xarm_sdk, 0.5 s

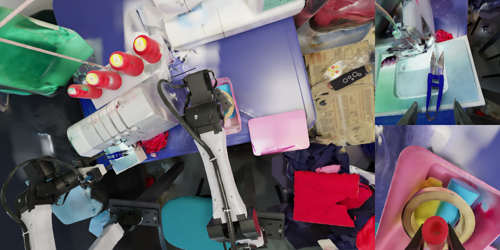R 438 -107 103, 9 4 -100, 63 -77 3, 26. L 257 264 142, 32 -54 -78, -93 -32 -17, 44. Camera 449 -199 839, -10 24 -97, -3 -97 -24
right.set_servo_cartesian([437.8, -106.8, 102.6, 178.4, -5.3, 39.5])
right.set_gripper_position(241)
left.set_servo_cartesian([257.4, 263.5, 141.7, -167.8, -37.2, -78.8])
left.set_gripper_position(406)

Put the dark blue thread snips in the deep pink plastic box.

right.set_servo_cartesian([435.0, -107.6, 88.1, 179.0, -4.5, 39.3])
right.set_gripper_position(199)
left.set_servo_cartesian([262.5, 261.5, 134.4, -169.4, -37.7, -78.3])
left.set_gripper_position(409)
